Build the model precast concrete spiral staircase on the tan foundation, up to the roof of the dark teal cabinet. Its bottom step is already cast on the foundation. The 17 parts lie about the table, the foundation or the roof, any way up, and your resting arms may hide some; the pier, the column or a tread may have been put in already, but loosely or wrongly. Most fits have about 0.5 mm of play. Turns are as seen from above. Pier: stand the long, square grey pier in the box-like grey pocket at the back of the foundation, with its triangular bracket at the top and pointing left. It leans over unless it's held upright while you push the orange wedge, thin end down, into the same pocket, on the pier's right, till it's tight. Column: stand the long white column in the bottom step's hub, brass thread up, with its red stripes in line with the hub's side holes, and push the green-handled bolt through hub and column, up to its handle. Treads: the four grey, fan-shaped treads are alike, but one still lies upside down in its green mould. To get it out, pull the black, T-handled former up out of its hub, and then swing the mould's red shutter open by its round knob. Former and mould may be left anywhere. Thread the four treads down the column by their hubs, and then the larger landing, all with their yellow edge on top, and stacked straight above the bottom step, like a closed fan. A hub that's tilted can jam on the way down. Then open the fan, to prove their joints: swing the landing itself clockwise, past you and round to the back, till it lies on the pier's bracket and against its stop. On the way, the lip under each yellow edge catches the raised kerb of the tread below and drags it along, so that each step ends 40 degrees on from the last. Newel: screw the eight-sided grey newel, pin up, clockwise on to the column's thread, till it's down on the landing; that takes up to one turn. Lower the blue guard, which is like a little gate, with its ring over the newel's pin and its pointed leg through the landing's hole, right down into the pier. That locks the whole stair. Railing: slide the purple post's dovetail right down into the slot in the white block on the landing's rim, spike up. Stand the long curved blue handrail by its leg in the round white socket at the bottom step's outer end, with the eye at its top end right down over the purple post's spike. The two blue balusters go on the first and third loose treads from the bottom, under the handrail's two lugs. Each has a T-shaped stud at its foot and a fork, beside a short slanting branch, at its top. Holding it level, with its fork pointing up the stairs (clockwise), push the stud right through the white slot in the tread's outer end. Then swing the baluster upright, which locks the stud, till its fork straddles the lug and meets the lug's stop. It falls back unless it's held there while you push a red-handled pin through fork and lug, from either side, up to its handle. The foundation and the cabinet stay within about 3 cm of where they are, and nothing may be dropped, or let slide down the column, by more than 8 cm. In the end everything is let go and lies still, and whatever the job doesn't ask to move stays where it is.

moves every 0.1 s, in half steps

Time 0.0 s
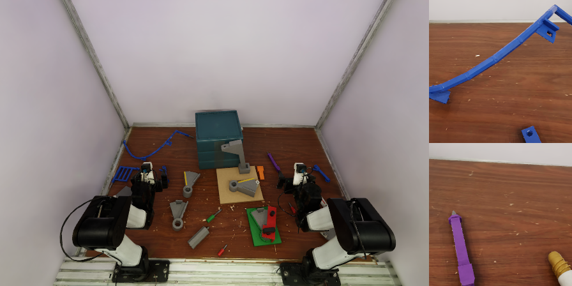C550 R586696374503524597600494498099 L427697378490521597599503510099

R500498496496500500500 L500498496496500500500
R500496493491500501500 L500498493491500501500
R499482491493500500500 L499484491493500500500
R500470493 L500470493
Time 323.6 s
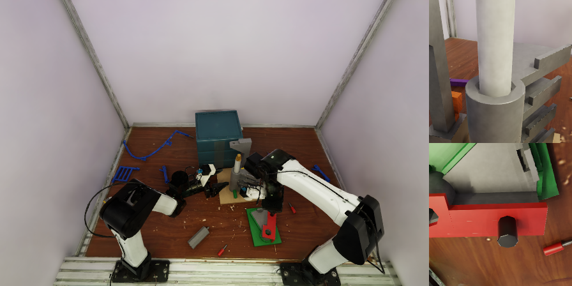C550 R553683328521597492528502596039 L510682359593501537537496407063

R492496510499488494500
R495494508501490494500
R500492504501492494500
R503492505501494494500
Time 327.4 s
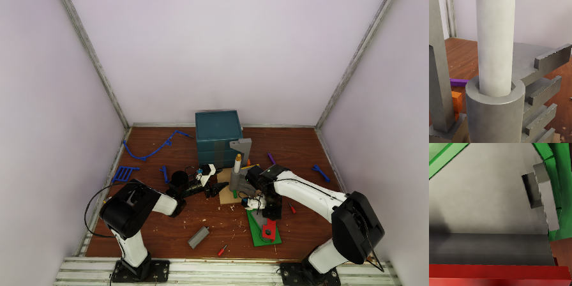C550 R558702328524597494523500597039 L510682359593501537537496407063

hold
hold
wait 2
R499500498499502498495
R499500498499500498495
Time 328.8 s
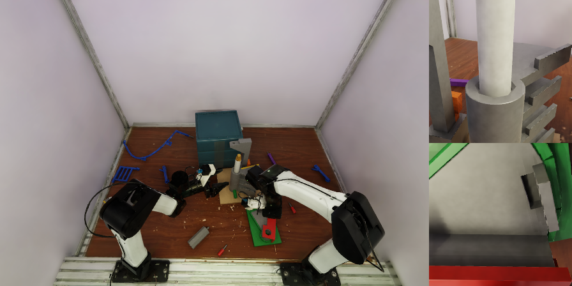C550 R558702328524597494523500597018 L510682359593501537537496407063

R502500499499502498494
R500500500500500500494
R500500500500500500495
R500500500500500500495
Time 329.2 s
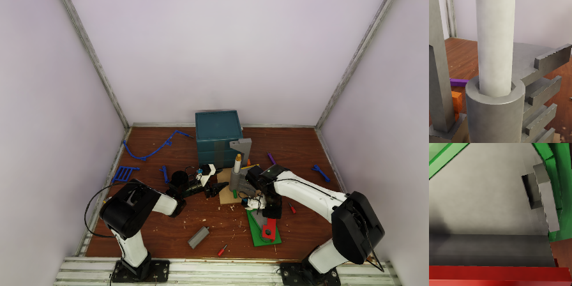C550 R558702328524597494523500597017 L510682359593501537537496407063

R500500500500500500507
hold
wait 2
R504500500502498511500
R507500500503494524500
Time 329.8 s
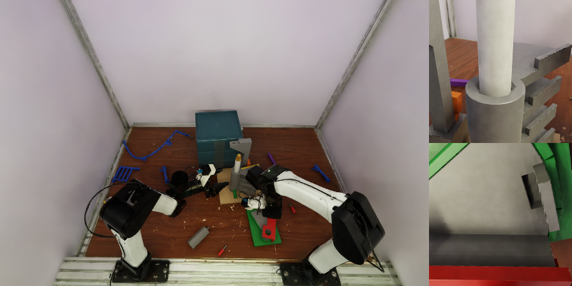C550 R558702328522597494523500597017 L510682359593501537537496407063

R517500497507494534500
R524500497509492541500
R529504494509490541500
R534506493510490539500
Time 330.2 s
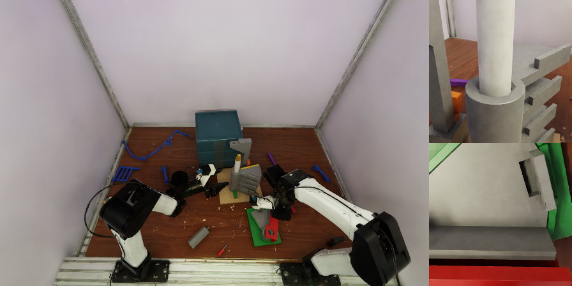C550 R561702327499600499523501597017 L510682359593501537537496407063

R535512492510488536500
R540516492511488533500
R541522491510488531500
R542526493511488529500
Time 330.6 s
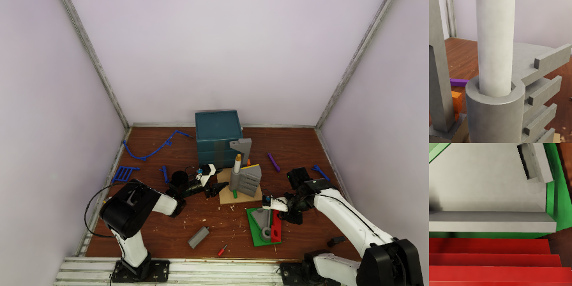C550 R565703326476597505524501597017 L510682359593501537537496407063

R530524496509488518500
R522524498510488513500
R518524498508490509500
R521526499508492509500
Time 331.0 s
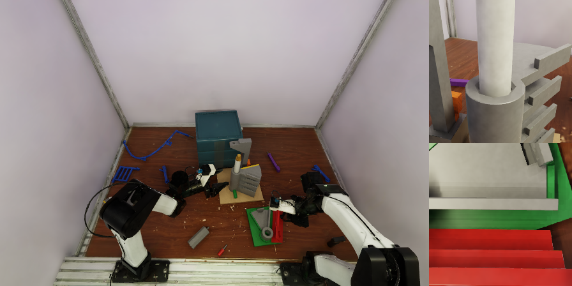C550 R568705325464593507523501597017 L510682359593501537537496407063

R521526499507492507500
R521526496505494504500
R521528496502496499500
R523530495501498497500
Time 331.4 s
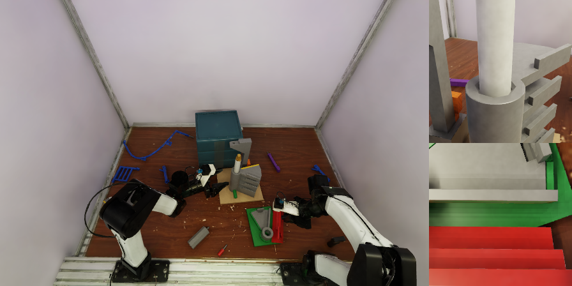C550 R569706325458590509523501597017 L510682359593501537537496407063

R520528495
R518526496500498493500
R517522497499498491500
R515520498499498491500
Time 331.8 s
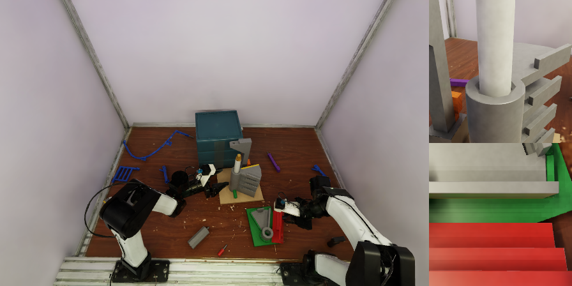C550 R570707325457590510524501597017 L510682359593501537537496407063

R514520496499498491500
R514520496499496491500
R512518497499496491500
R512518497500498493500
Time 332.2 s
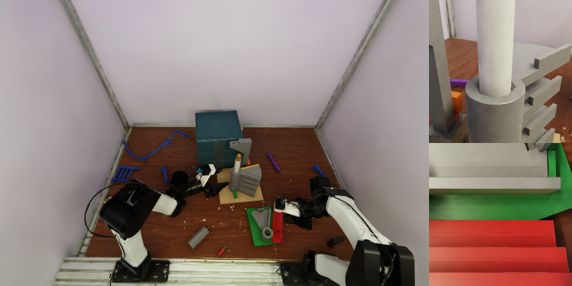C550 R570707325458590509524501597017 L510682359593501537537496407063

R511516498500498493500
R511516498500498493500
R508514498500498493500
R508514498500498493500
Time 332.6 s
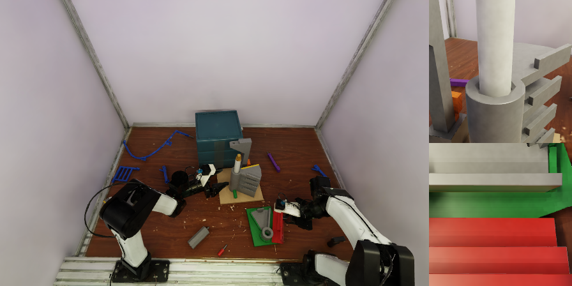C550 R571707325458590509524501597017 L510682359593501537537496407063

R508512498500498493520
R509512499500498496520
R504506502502498499512
R497498507
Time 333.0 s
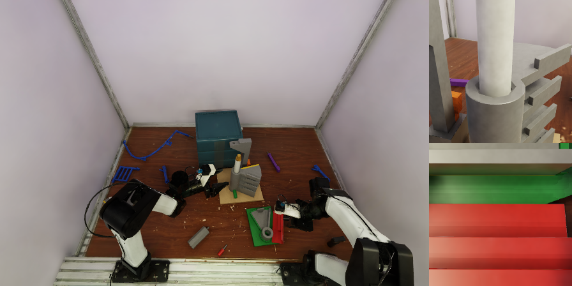C550 R573710324462592508524501597036 L510682359593501537537496407063

R496496505
R495496503
R494496501
R496496500
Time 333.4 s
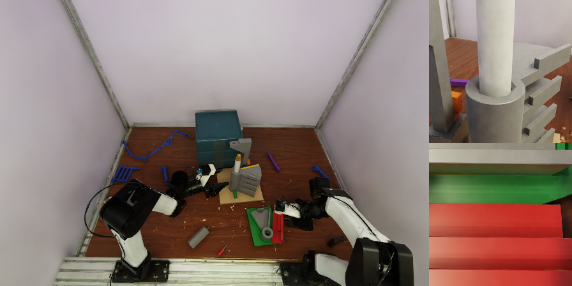C550 R573710324463592508523500597036 L510682359593501537537496407063

R496496500
R496496500
R496496500
R497498499
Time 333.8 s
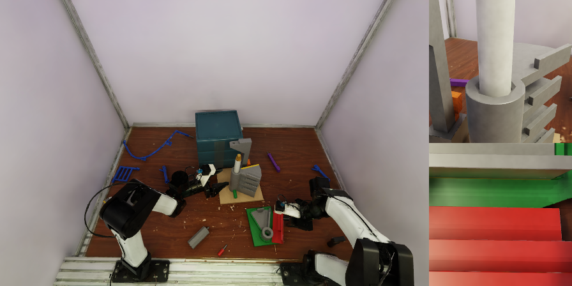C550 R572709324461592509522500597036 L510682359593501537537496407063

hold
hold
hold
hold
R506484487496500500500
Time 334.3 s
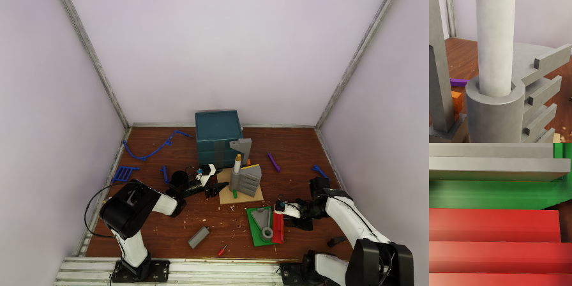C550 R572709324461592509523500597036 L510682359593501537537496407063

R510468475489500502500
R516448476488504500500
R517432485487508498500
R513428490483518496500
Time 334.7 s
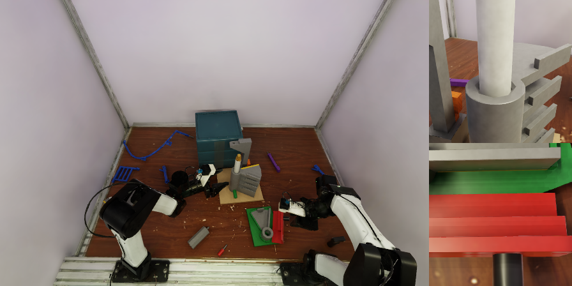C550 R574702323461592508526503597036 L510682359593501537537496407063

R509432488476526496500
R507436484470536493500
R506436482468542489500
R504438483466548486500
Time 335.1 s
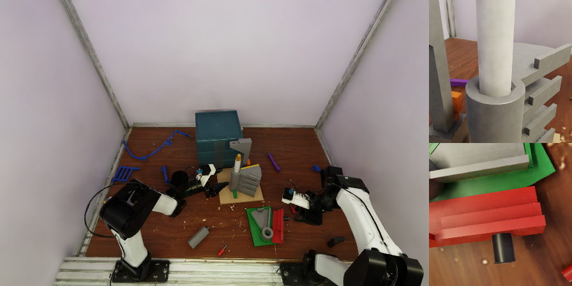C550 R575691323463593506540510591036 L510682359593501537537496407063

R502440485463550485500
R499444487463554483500
R496448490465556481500
R493452493469558479500
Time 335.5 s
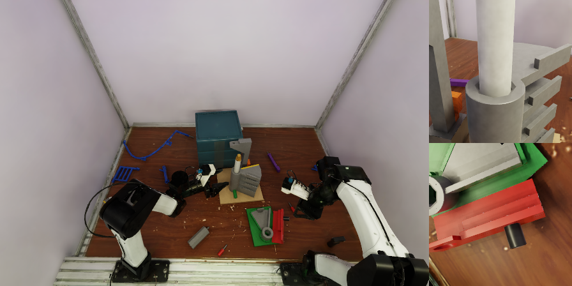C550 R573682323468595501560519578036 L510682359593501537537496407063

R492456495471560480500
R492462498473562479500
R490466499476562477500
R487472501479562478500
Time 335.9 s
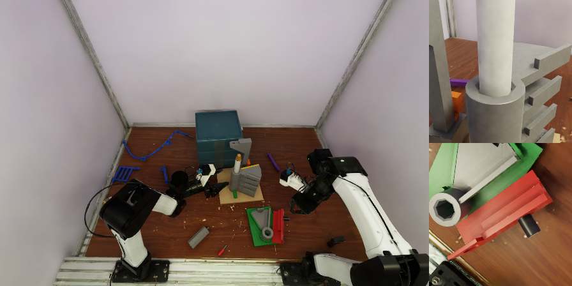C550 R569676322475597497578522559036 L510682359593501537537496407063

R484478505484562477500
R484484508486564478500
R481488512490564476500
R481494514493564476500
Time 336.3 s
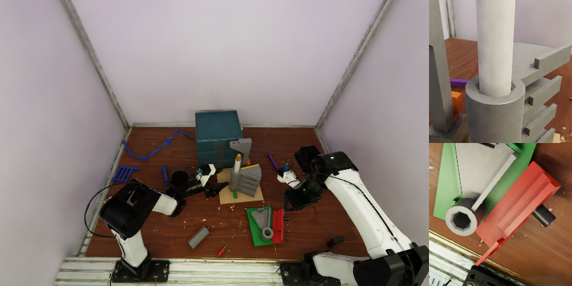C550 R564673322482598495592519535036 L510682359593501537537496407063

R478498518497564476500
R478506518500566477500
R476510522504566479500
R475516525509564480500
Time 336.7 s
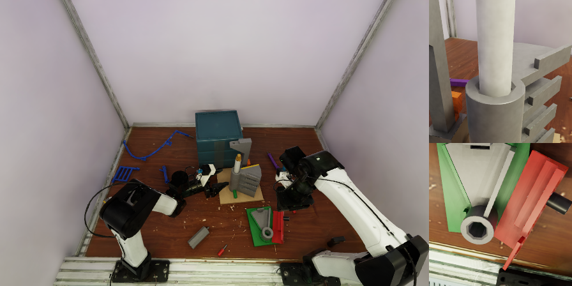C550 R559674321488599495599512509036 L510682359593501537537496407063

R476522526510558482500
R484522524508548483500
R490524522508540486500
R495522522509532488500
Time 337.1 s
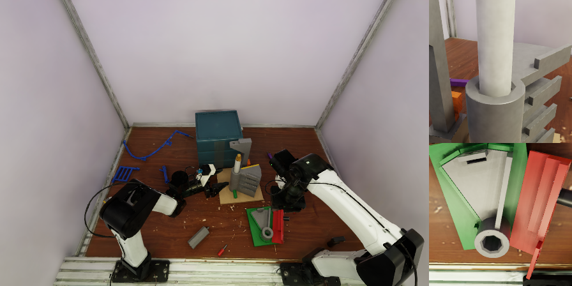C550 R555677321492600497599508489036 L510682359593501537537496407063

R494522518509526488500
R494520518509522488500
R497514518510518489500
R499514517507514489500
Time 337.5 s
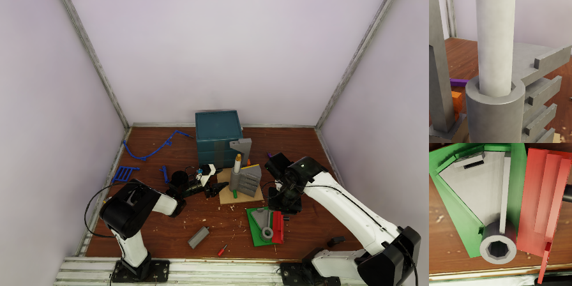C550 R553679320494600498598506481036 L510682359593501537537496407063

R501516513507510489500
R500514512505508490500
R503512512505506490500
R503506517508504490500
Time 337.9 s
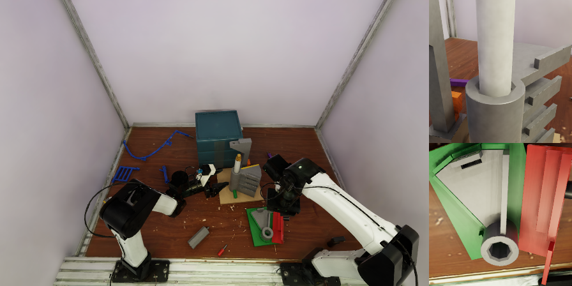C550 R553681320495600498597504478036 L510682359593501537537496407063

R505506516508504490500
R505506516506502491500
R505504516506502491500
R504504514505502492500
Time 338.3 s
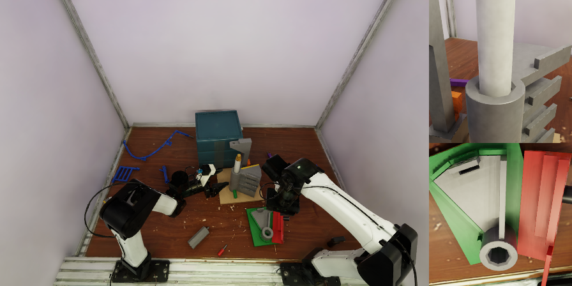C550 R553681321497600499597502477036 L510682359593501537537496407063

R504502510504502495500
R502500508
R500498504
hold
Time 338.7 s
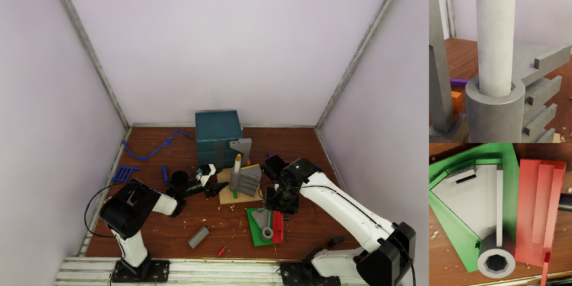C550 R553682322499600501597501477036 L510682359593501537537496407063

hold
hold
R492524510505500504500
R485552518509500506500
R487578517508500505500
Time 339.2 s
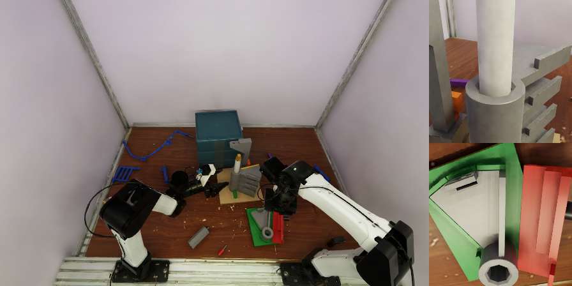C550 R553687322499600501597501476036 L510682359593501537537496407063

R488586515508500505500
R486568516509500506500
R488562515508500505500
R490552511507500503500
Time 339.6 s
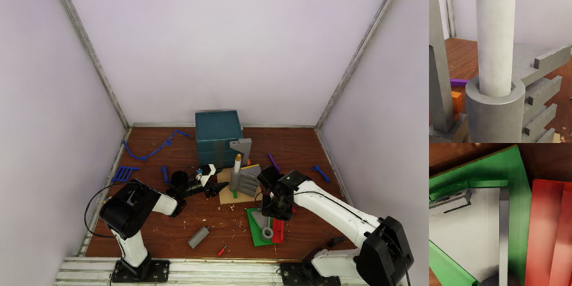C550 R553698323498600503597502476036 L510682359593501537537496407063

R494550506
R496536505
R496528505
R498526504501500502500
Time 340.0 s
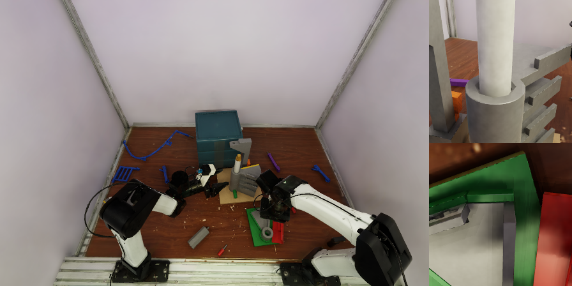C550 R552704323498600504597503476036 L510682359593501537537496407063

R501528497
R502526496
R502522496497500499500
R503522493
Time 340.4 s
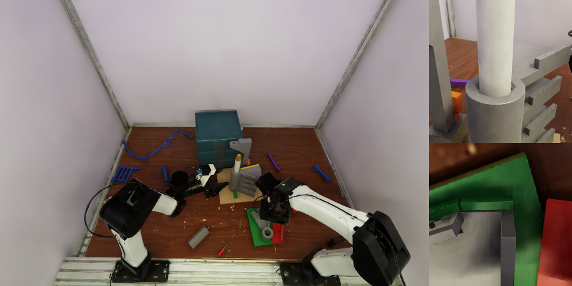C550 R552707323498600503597503476036 L510682359593501537537496407063

R505522492496500498500
R505520490
R503514493
R501510494
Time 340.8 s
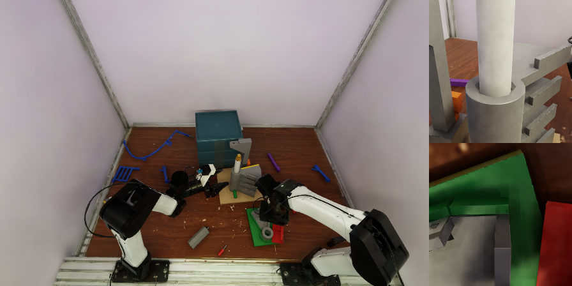C550 R553709322499600503597502476036 L510682359593501537537496407063

R502506496
R501506494
R503506493
R503506493
R504506495
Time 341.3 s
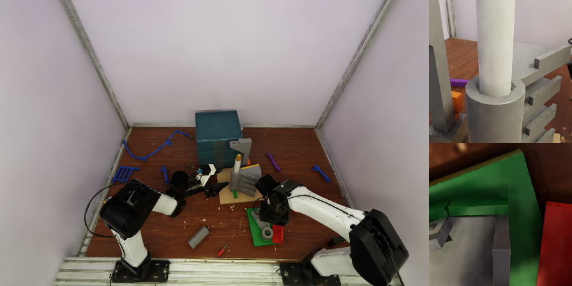C550 R553710322499600502597501476036 L510682359593501537537496407063

R502504496
hold
hold
hold
hold
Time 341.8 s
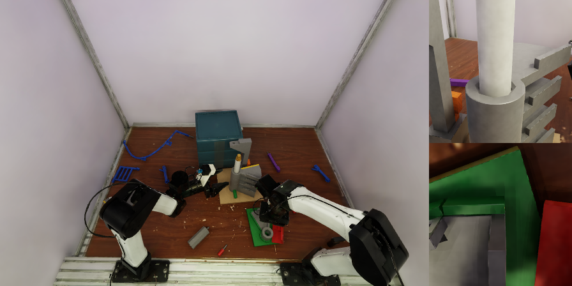C550 R553710322499600502597501476036 L510682359593501537537496407063

R500500500498500501464
R500500500498500501464
R500500500498500501486
hold
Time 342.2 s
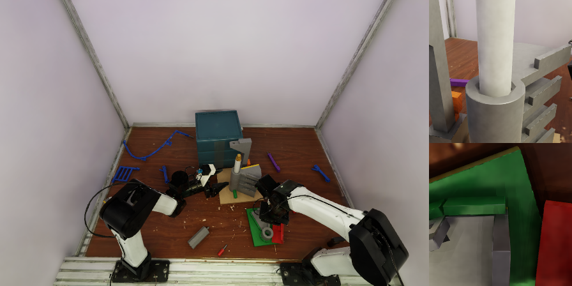C550 R553710322499600502597501476006 L510682359593501537537496407063

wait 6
R502478492496500498496 L496484500491498489500
R507456484493500497496 L491470501483496480500
R503434486498502501496 L483454499476494468500
R502420487502506508496 L477444497469492461500
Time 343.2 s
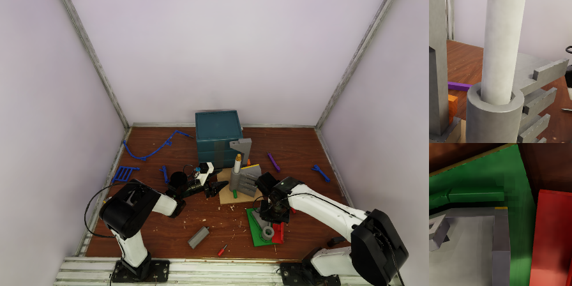C550 R553706321500600500597500476006 L510679359592498538537485409063

R498410489510510517496 L473438498466490455500
R492402495516514526496 L473432498465488454500
R485398502519516531496 L473438498468488456500
R481396507520518532496 L476442499470490459500
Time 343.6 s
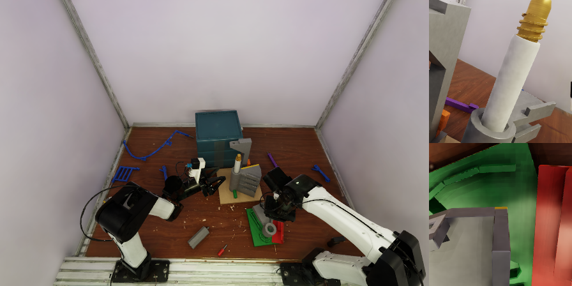C550 R552692321489599508595513473006 L506671358589487544537462415063

R479404508520516532496 L480452498474492465500
R476404515521516534496 L480456498475492466500
R473402521522516536496 L480458498475492466500
R471402525524514535496 L482460497476492468500
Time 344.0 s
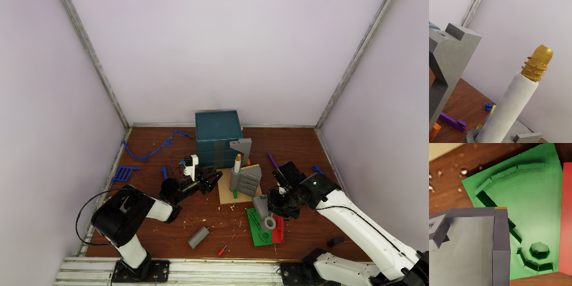C550 R549680323476596517591528469006 L503666359584481551534446423063

R466400533525514536496 L483460496476492468500
R465398535526512538496 L483462496474492469500
R467398539526512538496 L483464496475492471500
R464394545530510541496 L482466497475492471500
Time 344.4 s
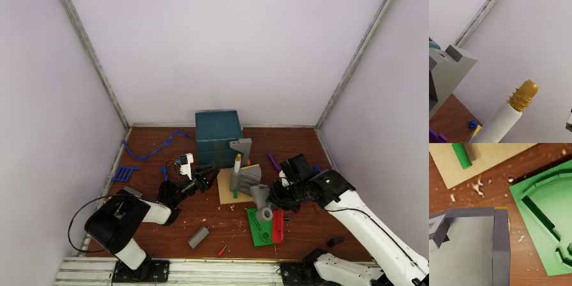C550 R545669327464590525584542467006 L501659359579475556528433431063

R459390551533510543496 L483472499472492470500
R458390554534508545496 L484480501469492472500
R454386559537508545496 L485482502469492472500
R454382563537508545496 L485484502467492473500
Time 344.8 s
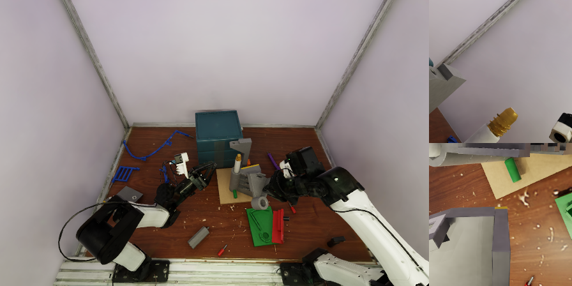C550 R540660333453581534576557469006 L498653358573470562519422440063

R453378564539506544496 L485486502468492475500
R451376570540504546496 L485488502466492476500
R449380574540504546496 L485490502466492476500
R449382574540502546496 L486494504466494476500
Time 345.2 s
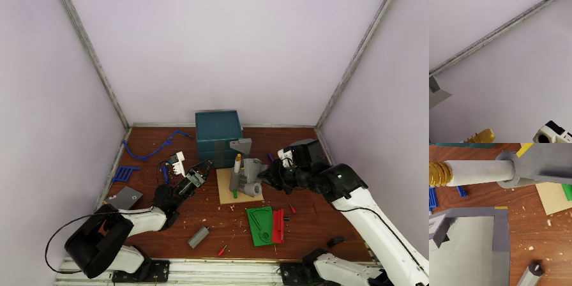C550 R534650341442569543565571473006 L496647358566468568509414450063

R447380575541502548496 L486494504466492476500
R446374580544500548496 L486494504466492476500
R447372577545500547496 L488492503466492476500
R446374580546498549496 L486488504468492475500
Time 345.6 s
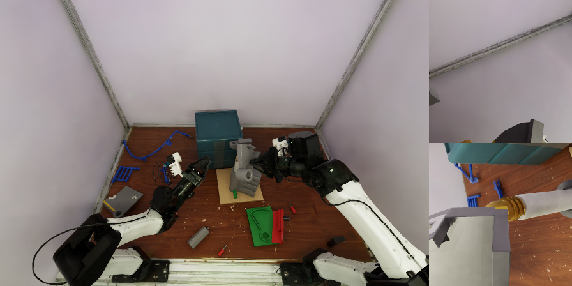C550 R527643350433555550553582480006 L493644358560469574499407462063

R446372580549496550496 L487486506468492475500
R449376578548496548496 L489482505471492476500
R447388577547494546496 L490470504474494474500
R445398578546494544496 L489464502476494472500
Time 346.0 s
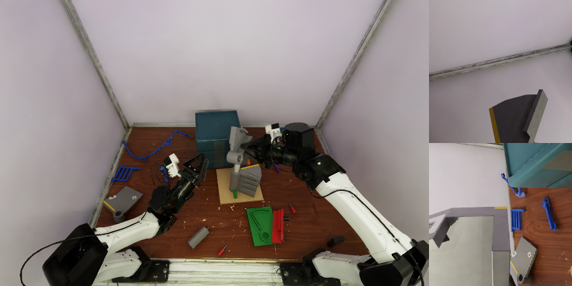C550 R519636362425537555539592492006 L490640357553471579488404473063

R459410556539494537496 L492476502481496481500
R460414553541494536496 L497478499486498485500
R460414546541492536496 L500482500491498489500
R462418542539494533496 L503482498495500491500
